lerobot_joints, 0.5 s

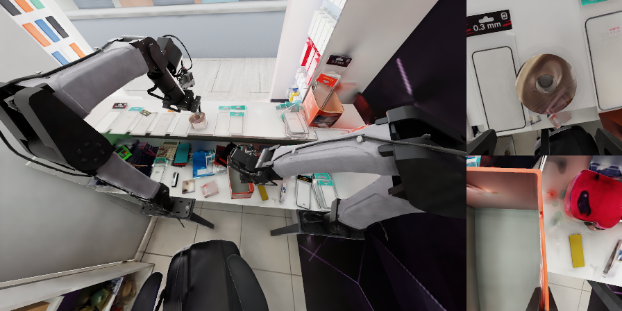R joints 69 98 52 -28 20 55, 166 -17 269, 40 12 -91, 20 -98 -4, 3. L joints -10 90 89 -69 1 0, 345 253 456, 33 -6 -94, -16 -99 1, 92. Camera -82 5 803, 53 10 -84, 11 -99 -5
{"right_j1.pos": 69.2, "right_j2.pos": 98.1, "right_j3.pos": 52.2, "right_j4.pos": -28.1, "right_j5.pos": 20.1, "right_j6.pos": 55.5, "right_grip.pos": 3, "left_j1.pos": -9.7, "left_j2.pos": 89.7, "left_j3.pos": 88.6, "left_j4.pos": -68.7, "left_j5.pos": 1.1, "left_j6.pos": -0.2, "left_grip.pos": 100}

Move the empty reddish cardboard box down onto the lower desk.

{"right_j1.pos": 64.5, "right_j2.pos": 125.2, "right_j3.pos": 48.3, "right_j4.pos": 5.4, "right_j5.pos": 20.5, "right_j6.pos": 50.4, "right_grip.pos": 0, "left_j1.pos": -9.7, "left_j2.pos": 89.7, "left_j3.pos": 88.6, "left_j4.pos": -68.7, "left_j5.pos": 1.1, "left_j6.pos": -0.2, "left_grip.pos": 100}
